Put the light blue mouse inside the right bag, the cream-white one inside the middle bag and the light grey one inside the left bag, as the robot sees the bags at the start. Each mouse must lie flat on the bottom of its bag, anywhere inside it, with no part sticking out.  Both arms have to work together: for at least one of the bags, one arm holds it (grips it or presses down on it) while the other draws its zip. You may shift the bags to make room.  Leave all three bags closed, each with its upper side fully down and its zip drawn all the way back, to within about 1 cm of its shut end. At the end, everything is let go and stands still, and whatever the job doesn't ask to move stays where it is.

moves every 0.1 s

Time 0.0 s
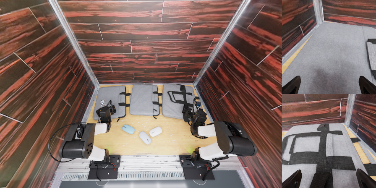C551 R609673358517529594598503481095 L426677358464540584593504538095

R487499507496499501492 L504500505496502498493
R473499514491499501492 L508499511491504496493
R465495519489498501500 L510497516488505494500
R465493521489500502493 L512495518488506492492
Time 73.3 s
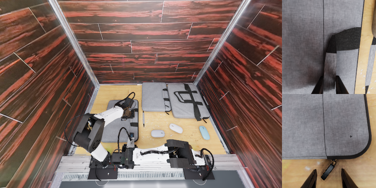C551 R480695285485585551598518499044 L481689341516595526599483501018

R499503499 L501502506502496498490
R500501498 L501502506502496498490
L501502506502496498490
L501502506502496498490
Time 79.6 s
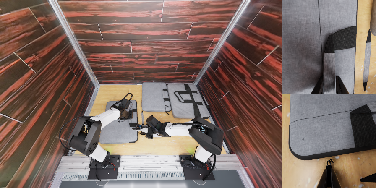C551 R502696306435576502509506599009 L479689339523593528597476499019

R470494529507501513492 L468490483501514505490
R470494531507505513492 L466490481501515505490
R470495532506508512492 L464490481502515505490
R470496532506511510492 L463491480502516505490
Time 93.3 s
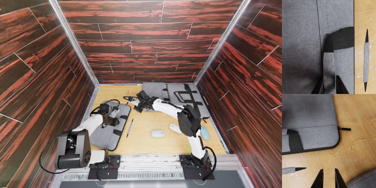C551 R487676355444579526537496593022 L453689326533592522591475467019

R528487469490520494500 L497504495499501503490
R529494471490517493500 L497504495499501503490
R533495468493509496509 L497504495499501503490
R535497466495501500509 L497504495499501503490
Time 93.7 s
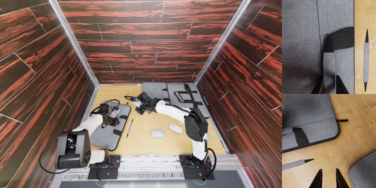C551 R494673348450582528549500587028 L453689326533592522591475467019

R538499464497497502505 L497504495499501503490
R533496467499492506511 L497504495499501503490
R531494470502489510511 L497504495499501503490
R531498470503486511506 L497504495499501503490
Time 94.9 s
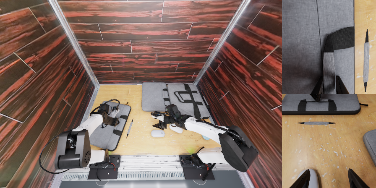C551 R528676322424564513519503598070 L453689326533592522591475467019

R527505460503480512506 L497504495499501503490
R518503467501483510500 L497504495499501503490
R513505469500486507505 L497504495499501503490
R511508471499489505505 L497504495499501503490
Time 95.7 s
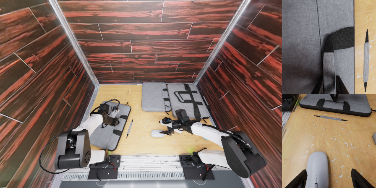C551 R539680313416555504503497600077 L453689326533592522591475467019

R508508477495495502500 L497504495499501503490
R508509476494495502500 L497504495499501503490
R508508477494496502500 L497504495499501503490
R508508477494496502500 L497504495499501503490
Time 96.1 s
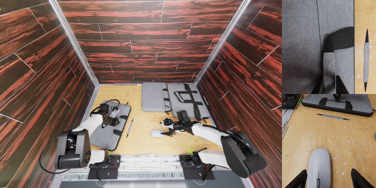C551 R541681312416554503501496600077 L453689326533592522591475467019

R506507479494496501500 L497504495499501503490
R504505481493496501500 L497504495499501503490
R502503482493497501500 L497504495499501503490
R502503482493497501500 L497504495499501503490
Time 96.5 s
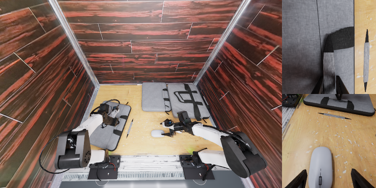C551 R541682311416554503500495600077 L453689326533592522591475467019

R502503483493498501500 L497504495499501503490
R502503483492498501500 L497504495499501503490
R502503485493498501500 L497504495499501503490
R501503489495499501500 L497504495499501503490
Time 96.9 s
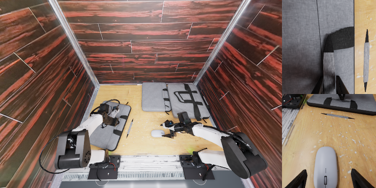C551 R542682308415553499498499600077 L453689326533592522591475467019

R501502493497499500500 L497504495499501503490
R500501497 L497504495499501503490
L497504495499501503490
L497504495499501503490
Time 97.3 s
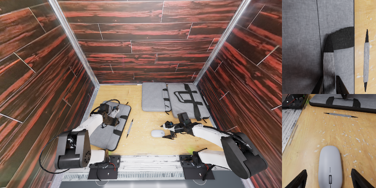C551 R542683306415553497498502600077 L453689326533592522591475467019

R499499502 L497504495499501503490
R499499502 L497504495499501503490
R499499502 L497504495499501503490
R500499502 L497504495499501503490
R500499502 L497504495499501503490
R500499502 L497504495499501503490
R499499502 L497504495499501503490
R501504502 L497498497498501503490
R503509503 L498492499497501503490
R504514502 L497482500496501498490
R505519500 L495473499495501493490
R505519498 L494464499496501488490
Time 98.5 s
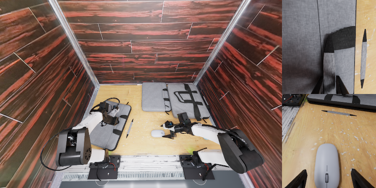C551 R543686308415553498498500600077 L453687326535592517590471467019

R504518497 L494458499496501484490
R503515497 L493456499496501483490
R502514496 L493455499497501482490
R501513495 L492457498497501483490
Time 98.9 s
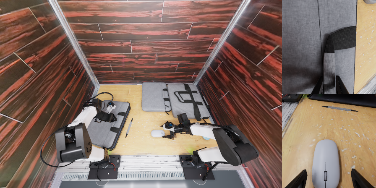C551 R543689308415553499498500600077 L449677327550586513584456470019

R501512495 L494460497498501484490
R501511495 L495465497498501486490
R501511495 L496469497499501488490
R501511494 L497473497499501490490
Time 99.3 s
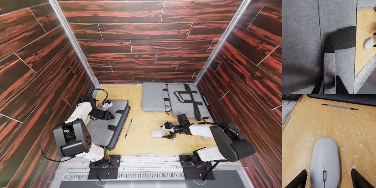C551 R543691308415553499498499600077 L447670328559580510579446471019

R501510494 L498475497500500491490
R501509494 L499477497500500492490
R501508494 L500479497500500493490
R502510493497500500500 L500479498500500493490
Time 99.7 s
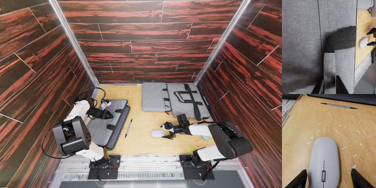C551 R543692309415553499498498600077 L445667328563577509576441471019

R502511493496500500500 L499478498500499493490
R502512492496500500500 L499478498500499492490
R501510493497500500500 L500480498501499494490
R501507493 L501483497501499495490
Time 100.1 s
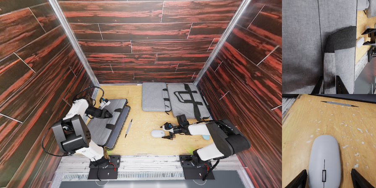C551 R543694308415553499498499600077 L445665328566575508573438471019

R501506494 L501485497501499496490
R502506493497500500500 L501485498501499496490
R502506493496500500500 L501485498501499496490
R502506492496500500500 L501485498501498496490
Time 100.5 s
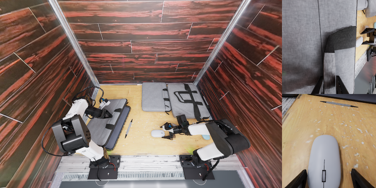C551 R543695308415553499498499600077 L445664328567574507572437472019

R502505494497500500500 L501487499502498497490
R501503496 L501490500
L501493501
L501494501
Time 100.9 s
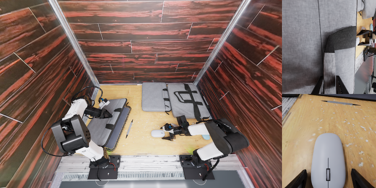C551 R544695307415553498498501600077 L445663327569572507571435473019

L500495502
L499496502
L499498503
L498499504
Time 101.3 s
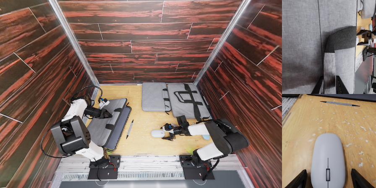C551 R544695307415553498498501600077 L445661327569572508571435473019

L498500504
L499501504
L499500504
L498501504
L499501504
L499501504
L499501503
L499500503
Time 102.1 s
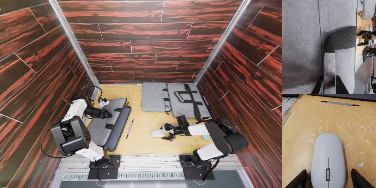C551 R544695307415553498498501600077 L445661327569572508571435474019

L499500502
L499500502
L499500502
L499500502
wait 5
R500500500500500500495
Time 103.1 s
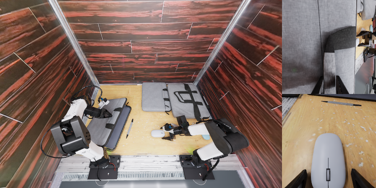C551 R544695307415553498498501600077 L445661328568572509572436473019

R500500500500500500495
R500500500500500500490
R500500500500500500490
R500500500500500500490
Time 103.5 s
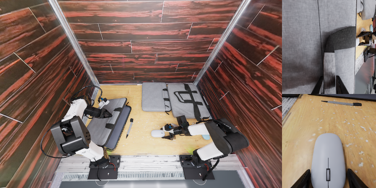C551 R544695307415553498498501600065 L445661328568572509572436472019

R500500500500500500490
R500500500500500500490
R500500500500500500490
R500500500500500500490
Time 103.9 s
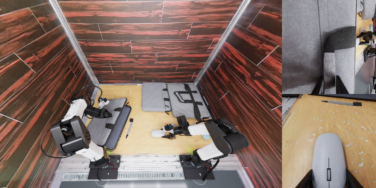C551 R544695307415553498498501600055 L445661328568572509571436472019

R500500500500500500495
R500500500500500500495
R500500500500500500495
R500500500500500500505
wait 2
R500480500
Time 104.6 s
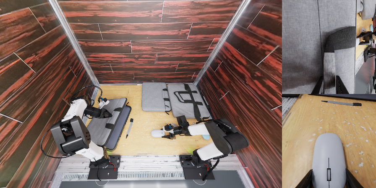C551 R544695306415553498498501600055 L445661328568572509572436472019

R500461500
R485459499500502502500
R469469499500504503500
R467488494496505502500
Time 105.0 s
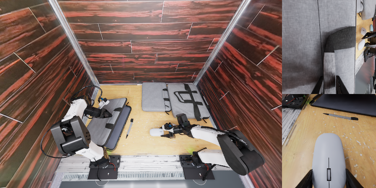C551 R538685304414550497496499600055 L445661328568572509572436472019

R465497497496509502500
R462495507500512504500
R455493510503513506500
R466491515504512506500
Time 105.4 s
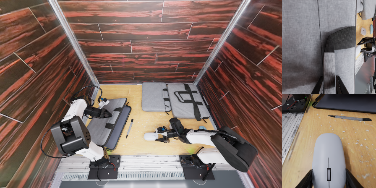C551 R527688298414551496498505600055 L445661328568572509572436472019

R465486518505513507500
R460482517506514508500
R452484512506513509500
R462482515506512509500
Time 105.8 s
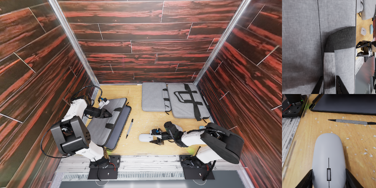C551 R519690297414551499503506600055 L445661328568572509572436472019

R460477520507513510500
R455474520508513512500
R447475515507513512500
R460478514506511511500
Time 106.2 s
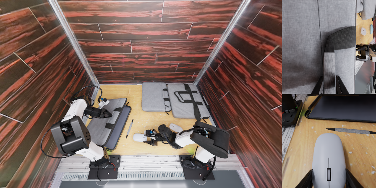C551 R506690296413548506509504600055 L445661328568572509572436472019

R461476515506513511500
R457476514506513512500
R448477511506513512500
R459477510505511511500
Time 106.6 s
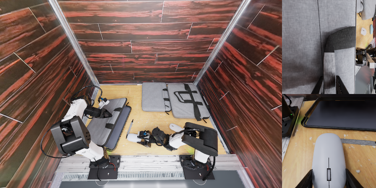C551 R496690296412546511514503599055 L445661328568572509572436472019

R461478515504512511500
R458479516504512511500
R455482516504511511500
R453485515504508510500
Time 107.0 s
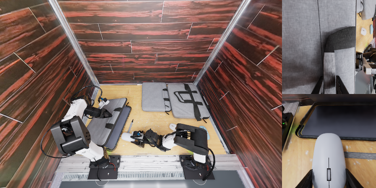C551 R484691296411542517520502598055 L445661328568572509572436472019

R453487518503507509500
R461487519503507508500
R461488517503506507500
R461491515502505506500
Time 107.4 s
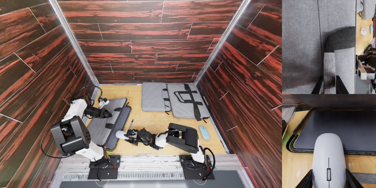C551 R473691300410539519522501598055 L445661328568572509572436472019

R455492516502504505500
R454492517502504504500
R468491513502504504500
R471492511501504504500
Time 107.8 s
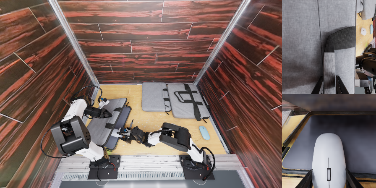C551 R460692304409537520522501598055 L445661328568572509572436472019

R474494510501504503500
R474493509501504503500
R476492509502504504500
R479493508502504503500
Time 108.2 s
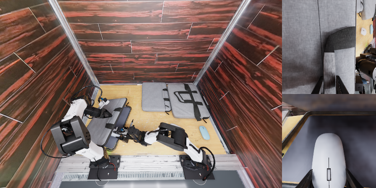C551 R455693305410538520522501598055 L445661328568572509572436472019

R480494508502504504500
R484491507502504504500
R486491506502504504500
R486492506502504504500
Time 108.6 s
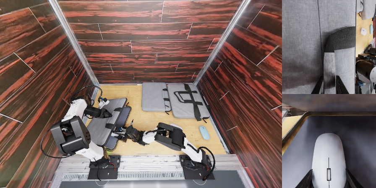C551 R451694306410538520522501598055 L445661328568572509572436472019

R485492506501504504500
R485493506501504504500
R485494506501504503500
R488494505501504503500
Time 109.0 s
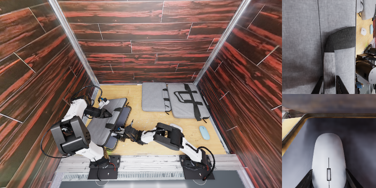C551 R448694307409537520522501598055 L445661328568572509572436472019

R491494504501504503500
R494495504501504502500
R494494503501504503500
R494494503501503503500
R494494503501503503500
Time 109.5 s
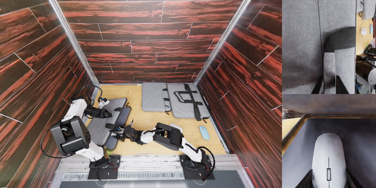C551 R447694308409537521523501597055 L445661328568572509572436472019

R495495503501503502500
R496495503501502502500
R497495502
R498495502
